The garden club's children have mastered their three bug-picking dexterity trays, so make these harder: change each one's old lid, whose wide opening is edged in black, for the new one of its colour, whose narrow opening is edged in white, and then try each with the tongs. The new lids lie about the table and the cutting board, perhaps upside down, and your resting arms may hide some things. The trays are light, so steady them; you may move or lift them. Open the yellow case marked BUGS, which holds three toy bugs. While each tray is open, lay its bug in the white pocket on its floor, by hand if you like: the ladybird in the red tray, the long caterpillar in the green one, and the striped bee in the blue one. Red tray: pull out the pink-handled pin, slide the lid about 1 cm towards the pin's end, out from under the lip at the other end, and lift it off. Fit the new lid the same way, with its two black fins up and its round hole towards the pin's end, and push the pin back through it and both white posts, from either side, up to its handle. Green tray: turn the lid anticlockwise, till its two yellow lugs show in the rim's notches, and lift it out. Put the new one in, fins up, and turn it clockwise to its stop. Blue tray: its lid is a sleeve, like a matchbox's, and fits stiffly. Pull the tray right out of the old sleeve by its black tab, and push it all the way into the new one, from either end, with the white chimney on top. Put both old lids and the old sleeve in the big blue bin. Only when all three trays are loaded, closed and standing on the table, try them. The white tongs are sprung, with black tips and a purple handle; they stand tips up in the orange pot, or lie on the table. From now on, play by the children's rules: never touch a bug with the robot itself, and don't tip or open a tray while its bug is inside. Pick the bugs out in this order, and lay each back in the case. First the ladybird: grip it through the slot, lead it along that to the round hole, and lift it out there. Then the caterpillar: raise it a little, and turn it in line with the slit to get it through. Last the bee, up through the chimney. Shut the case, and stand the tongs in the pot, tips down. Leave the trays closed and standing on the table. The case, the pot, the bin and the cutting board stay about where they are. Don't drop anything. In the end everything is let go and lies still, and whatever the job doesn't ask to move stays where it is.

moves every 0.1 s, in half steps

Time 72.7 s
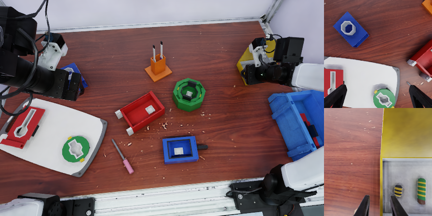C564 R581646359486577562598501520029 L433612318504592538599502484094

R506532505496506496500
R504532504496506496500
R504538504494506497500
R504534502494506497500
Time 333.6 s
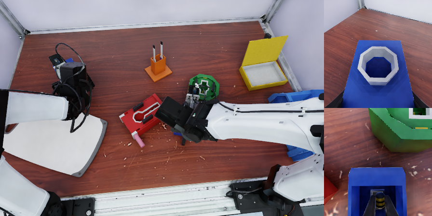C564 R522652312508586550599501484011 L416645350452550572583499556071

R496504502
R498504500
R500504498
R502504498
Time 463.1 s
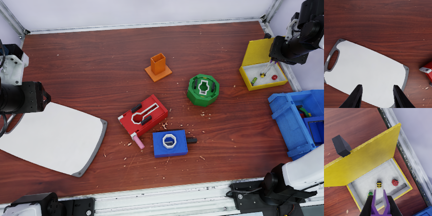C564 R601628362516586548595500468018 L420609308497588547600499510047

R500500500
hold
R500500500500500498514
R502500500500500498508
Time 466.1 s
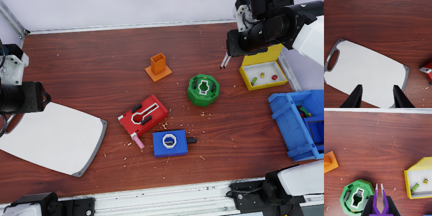C564 R552610355491582557599500516015 L420609308497588547600499510047

R376468516512466503493
R352468516512460505493
R344466515514460505490
R344470515514462505490
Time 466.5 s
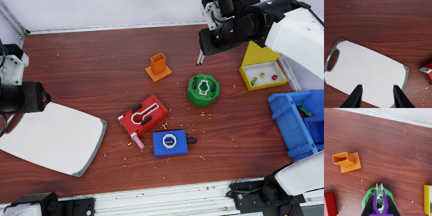C564 R530608356479580557594499535015 L420609308497588547600499510047

R344472515513462507490
R355480522511468507490
R365484527509472507490
R388490537509480507490
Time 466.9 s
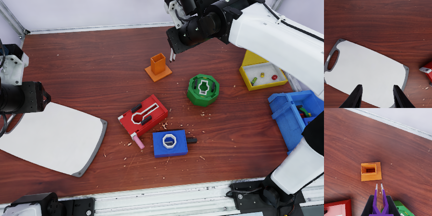C564 R507608359469577555586499550015 L420609308497588547600499510047

R408496541507484507490
R445494529505490507490
R468488517503494506490
R481480504503496506490
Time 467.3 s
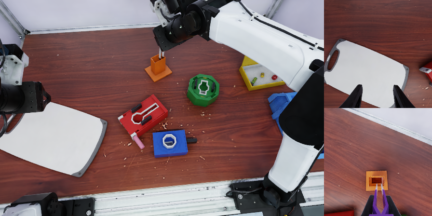C564 R500610363467577555585499553015 L420609308497588547600499510047

R484478502503496506490
R486482503504496504490
R486484501502496504490
R488486501502496504490
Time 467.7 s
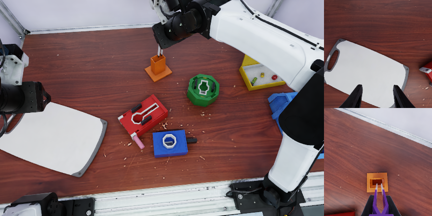C564 R499607364465575556584499554015 L420609308497588547600499510047

R490494499
R496504498
R498504498
hold
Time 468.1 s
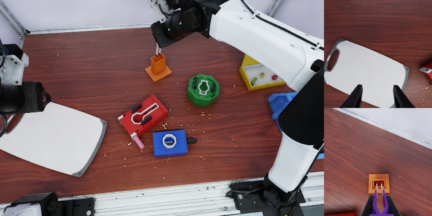C564 R498607364464575555584500555015 L420609308497588547600499510047

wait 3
R498516502498500498490
R496530502494498495490
R494542503493498493490
R493546505491498493490
R499542508492500495490
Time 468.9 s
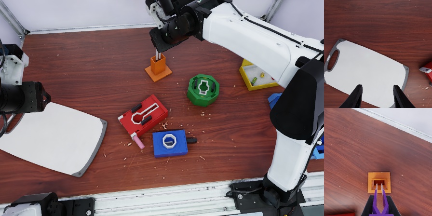C564 R497614364466578552583500556015 L420609308497588547600499510047

R503536512492502495490
R505534513492502495490
R503536512492502495490
R503540508491502493490
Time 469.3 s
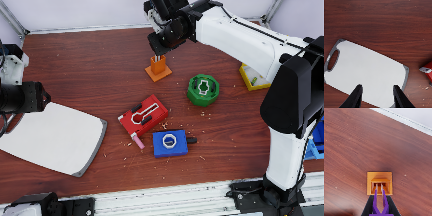C564 R496620365468581549583500556015 L420609308497588547600499510047

R503542506489502493490
R503540510491502493490
R503538512490502495490
R503526508494502497490
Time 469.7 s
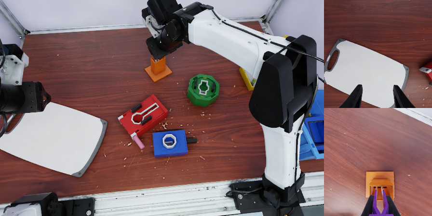C564 R495627367470584545583500556015 L420609308497588547600499510047

R506512505
R508502503
R508498503
R508498501
R508498503
R508498501
R508498501
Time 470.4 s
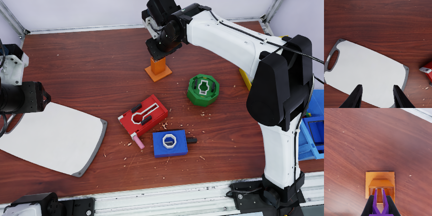C564 R495628367471585544583500556015 L420609308497588547600499510047

R506498501
R504498500
hold
hold
hold
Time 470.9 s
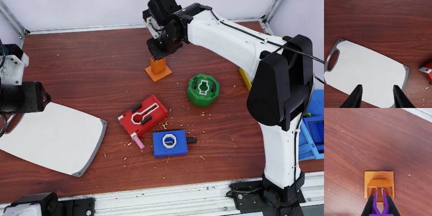C564 R495628367471585544583500555015 L420609308497588547600499510047

R500498500500500500533
R500498500500500500533
R500498500500500500523
hold
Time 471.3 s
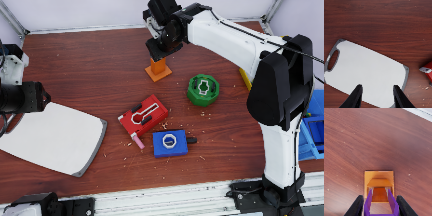C564 R496628367471585544583500555047 L420609308497588547600499510047

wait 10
R503470494504500502500
R507442489509500507500
R506418482513498509500
R504398476517498512500
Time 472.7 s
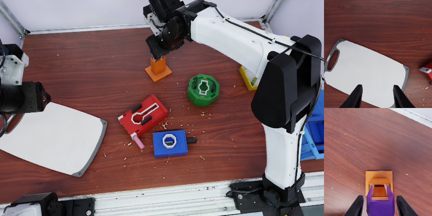C564 R496621366469583547583500555047 L420609308497588547600499510047

R510414485513500509500
R517444494508500505500
R537478512500504500500
R554488525498506498500
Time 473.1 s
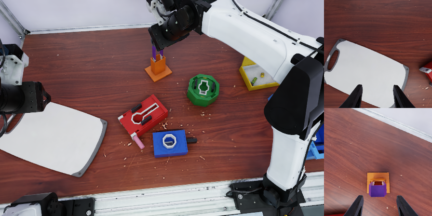C564 R499612367467580551584501554047 L420609308497588547600499510047

R585484551500510498496
R606484565500512496500
R620494566498512496495
R622506562496510496500
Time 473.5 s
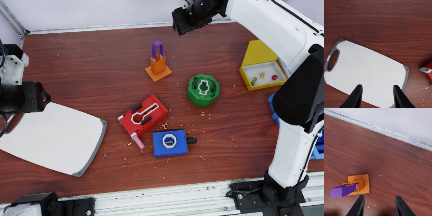C564 R518607378472578555589500545042 L420609308497588547600499510047

R621524552493508493500
R620534546491508493500
R622538542490508495494
R625536538492508497494
